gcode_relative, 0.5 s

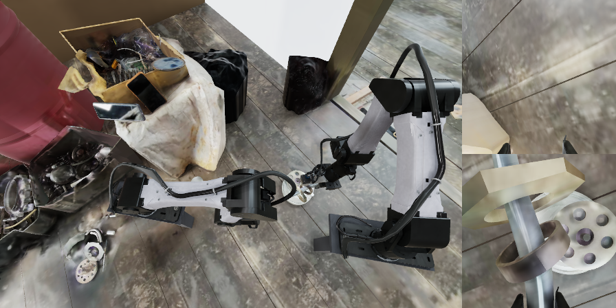R 226 -234 195, -11 27 -96, 94 35 -1, 20. L 139 61 152, 64 -14 -75, -76 -25 -60, 34. Camera -78 11 1001, 44 14 -89, 17 -98 -7

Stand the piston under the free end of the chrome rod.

T1 G91 G1 X0.0 Y0.0 Z0.0 A0.0 B0.0 C0.0 S0.0
T2 G91 G1 X13.1 Y65.1 Z-2.6 A3.1 B10.8 C5.1 S34.8
